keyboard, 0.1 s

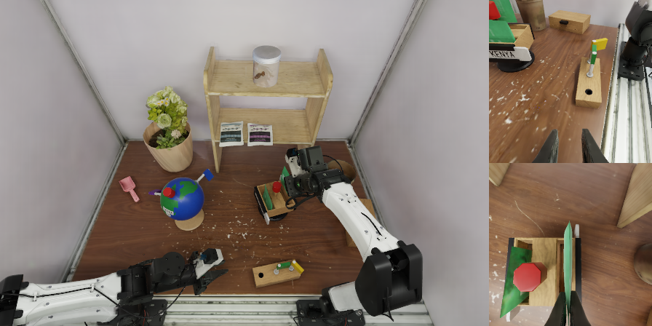R 166 704 487, -18 83 54, 96 1 29, 3. L -68 763 226, 85 43 31, 34 1 -94, 25. Camera 883, 0 77 64, 100 0 0

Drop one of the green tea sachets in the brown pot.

R> x3
